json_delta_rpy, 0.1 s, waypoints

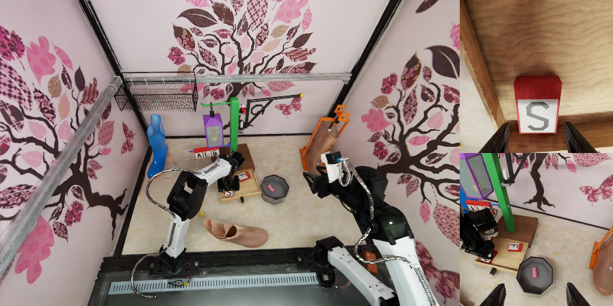R 217 -227 361, 85 35 -39, 38 -93 0, 54. L 318 71 53, 1 -1 -100, 6 -100 1, 56. Camera -137 84 911, 64 -3 -77, -4 -100 0

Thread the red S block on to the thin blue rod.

{"right": {"position": {"x": 0.2, "y": -0.2, "z": 0.4}, "rotation": {"roll": 0.0, "pitch": -0.1, "yaw": -0.1}}, "left": {"position": {"x": -1.8, "y": -1.2, "z": -18.5}, "rotation": {"roll": 0.4, "pitch": 0.0, "yaw": -0.2}}}
